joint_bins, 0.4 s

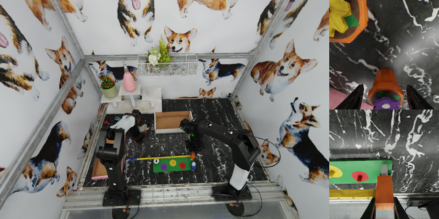R joints 38 105 79 -77 -10 36, 204 -109 90, -28 -1 -96, 1 -100 0, 24. L joints -8 111 76 -56 1 36, 341 248 39, -2 -1 -100, -70 -71 2, 61. Camera -121 78 895, 65 -3 -76, -4 -100 0

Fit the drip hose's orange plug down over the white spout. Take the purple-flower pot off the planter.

128 131 116 143 128 128 0 128 121 145 106 127 128 171
